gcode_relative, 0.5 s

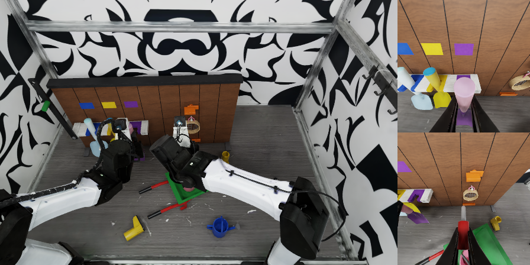R 339 -17 238, 86 3 -51, 4 -100 0, 16. L 396 165 212, 98 5 -21, 6 -100 2, 23. Camera -127 -58 870, 63 -2 -78, 0 -100 2

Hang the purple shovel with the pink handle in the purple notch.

T1 G91 G1 X0.0 Y0.0 Z0.0 A0.0 B0.0 C0.0 S2.0
T2 G91 G1 X11.4 Y2.9 Z1.5 A0.1 B0.2 C0.0 S12.1
